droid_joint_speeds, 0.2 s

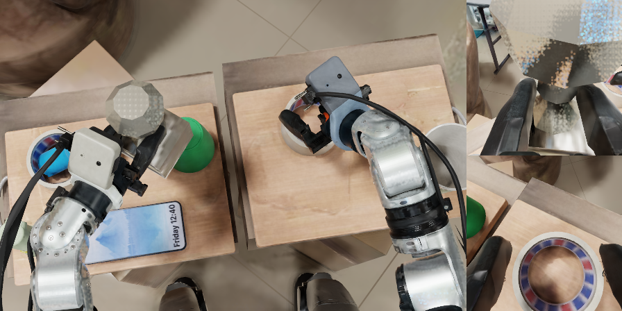R joints -41 -19 7 18 9 61 25, 407 -114 114, 65 36 -67, 45 -89 -4, 71. L joints -23 26 7 -17 -18 54 -33, 376 106 223, 80 -56 -22, -57 -82 1, 31. Camera 150 31 920, 24 -4 -97, -15 -99 0

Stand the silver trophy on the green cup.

[0.16, -0.07, -0.13, -0.28, 0.00, 0.24, -0.11, 0.05, -0.09, -0.18, -0.19, 0.13, 0.11, -0.09, 0.17, 1.00]
